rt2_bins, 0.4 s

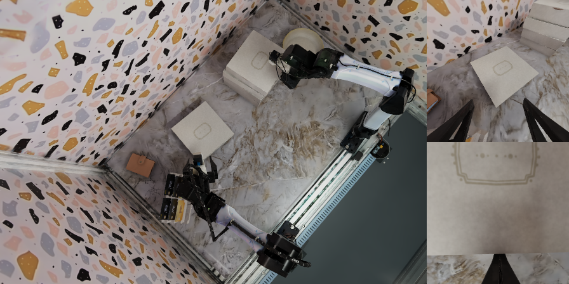R 411 -231 157, 35 0 -94, 6 -100 3, 0. L 466 242 135, 58 -60 -55, -71 -70 2, 80. Camera 367 282 1164, 10 -13 -99, -79 -62 0

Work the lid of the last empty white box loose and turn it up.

0 113 111 132 135 97 143 255 128 128 128 128 128 128 39
